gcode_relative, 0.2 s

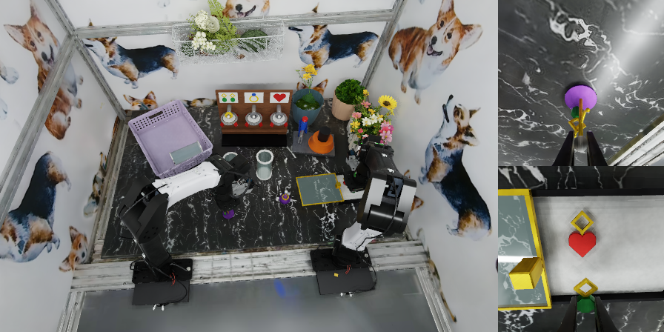R 234 -400 64, 0 -1 -100, 4 -100 1, 15. L 196 78 75, -4 1 -100, -88 -48 3, 11. Camera -197 1 977, 52 -1 -85, -6 -100 -2

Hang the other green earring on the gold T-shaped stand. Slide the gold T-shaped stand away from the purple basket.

T1 G91 G1 X0.0 Y0.0 Z0.0 A0.0 B0.0 C0.0 S3.4
T2 G91 G1 X-0.1 Y0.3 Z-1.7 A0.0 B-0.4 C-9.0 S0.0
